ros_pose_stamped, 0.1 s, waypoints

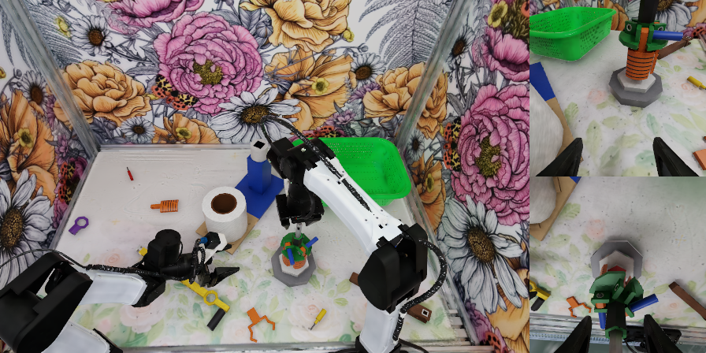R 283 -139 194, 4 -1 -100, 14 -99 2, 48. L 244 30 89, 31 -89 -33, -95 -33 0, 65. Camera -145 -50 876, 65 -1 -76, -2 -100 0
right_pose: {position: {x: 0.2828, y: -0.1393, z: 0.1940}, orientation: {x: 0.997, y: 0.070, z: 0.017, w: 0.007}}
right_gripper: {position: 0.0484}
left_pose: {position: {x: 0.2436, y: 0.0303, z: 0.0890}, orientation: {x: 0.665, y: -0.474, z: 0.470, w: 0.334}}
left_gripper: {position: 0.0650}

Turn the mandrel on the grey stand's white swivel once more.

right_pose: {position: {x: 0.2804, y: -0.1394, z: 0.1928}, orientation: {x: 0.997, y: 0.075, z: 0.014, w: 0.002}}
right_gripper: {position: 0.0497}
left_pose: {position: {x: 0.2433, y: 0.0303, z: 0.0880}, orientation: {x: 0.666, y: -0.474, z: 0.470, w: 0.333}}
left_gripper: {position: 0.0659}
